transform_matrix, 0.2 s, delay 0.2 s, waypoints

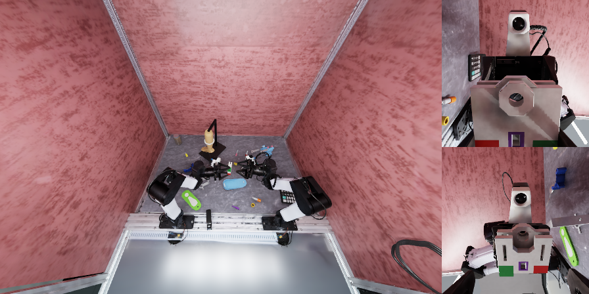R 274 -64 190, 18 98 -4, -9 -2 -100, 83. L 253 5 185, 9 -100 1, 10 2 99, 63. Camera -130 52 873, 64 0 -77, 1 -100 1
right matrix: 0.980 -0.092 0.176 0.274 -0.178 -0.023 0.984 -0.064 -0.086 -0.996 -0.038 0.190; gripper: 0.083
left matrix: 0.991 0.102 0.088 0.253 0.086 0.021 -0.996 0.005 -0.104 0.995 0.012 0.185; gripper: 0.063

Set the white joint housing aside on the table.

right matrix: 0.980 -0.093 0.176 0.275 -0.179 -0.027 0.983 -0.063 -0.087 -0.995 -0.043 0.189; gripper: 0.082
left matrix: 0.992 0.090 0.092 0.254 0.090 0.025 -0.996 0.004 -0.092 0.996 0.016 0.190; gripper: 0.022
